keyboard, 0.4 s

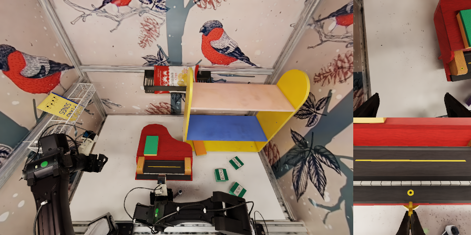R -51 770 235, 1 50 86, 100 -1 -1, 5. L -335 591 287, 10 83 55, 99 -1 -17, 85. Camera 875, 2 75 67, 100 -2 0

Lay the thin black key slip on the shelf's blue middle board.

R> d2 r37 w1 x5
